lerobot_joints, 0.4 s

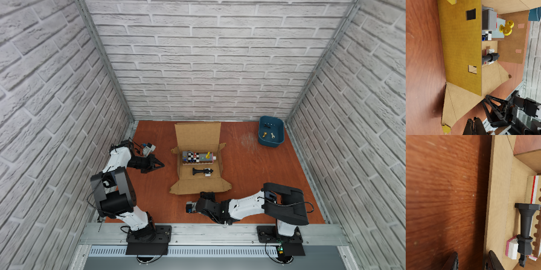R joints 78 105 44 8 35 -39, 171 57 26, 65 37 -66, 69 9 72, 29. L joints 20 92 63 -66 50 16, 287 268 143, 20 -74 -64, 3 -65 76, 0. Camera -124 64 901, 63 -1 -78, 0 -100 1
{"right_j1.pos": 78.4, "right_j2.pos": 104.8, "right_j3.pos": 43.5, "right_j4.pos": 8.3, "right_j5.pos": 34.8, "right_j6.pos": -38.7, "right_grip.pos": 31, "left_j1.pos": 20.3, "left_j2.pos": 92.4, "left_j3.pos": 63.1, "left_j4.pos": -65.7, "left_j5.pos": 49.7, "left_j6.pos": 15.6, "left_grip.pos": 0}

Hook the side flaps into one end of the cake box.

{"right_j1.pos": 76.2, "right_j2.pos": 105.8, "right_j3.pos": 44.2, "right_j4.pos": 12.3, "right_j5.pos": 34.6, "right_j6.pos": -40.5, "right_grip.pos": 32, "left_j1.pos": 20.6, "left_j2.pos": 90.2, "left_j3.pos": 61.0, "left_j4.pos": -68.7, "left_j5.pos": 49.0, "left_j6.pos": 17.6, "left_grip.pos": 0}
